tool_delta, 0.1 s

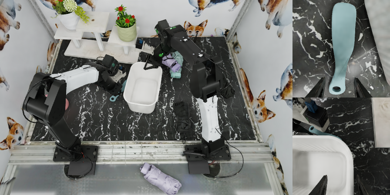R -9 692 565, -61 79 -3, 12 13 98, 47. L -172 792 467, 18 97 17, 83 -6 -56, 45. Camera 835, -1 88 47, 100 1 0

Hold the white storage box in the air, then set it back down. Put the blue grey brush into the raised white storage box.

R491514522496500502497 L499501524499503502498
